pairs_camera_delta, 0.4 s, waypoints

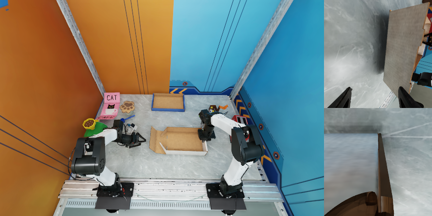R 283 224 906, 1 71 70, 100 2 -3, 8. L -134 224 877, 79 30 53, 60 -52 -60, 63. Camera 882, 0 -64 -77

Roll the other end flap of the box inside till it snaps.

R: position x=+0 y=+3 z=+0 rotation rx=-0.7 ry=-0.2 rz=-0.3 grip=-8 | L: position x=-6 y=-8 z=+7 rotation rx=+2.5 ry=-2.5 rz=+0.8 grip=+1
